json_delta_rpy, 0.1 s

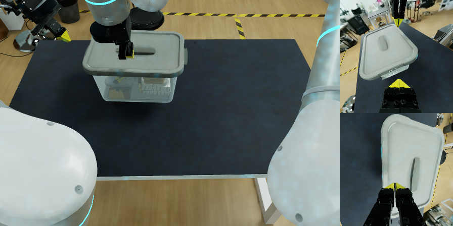R 775 144 227, 28 -7 -96, 96 -4 28, 0. L 873 366 220, -9 -56 -83, -89 42 -18, 0. Camera 53 44 795, 65 -2 -76, -2 -100 1

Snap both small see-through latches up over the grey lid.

{}
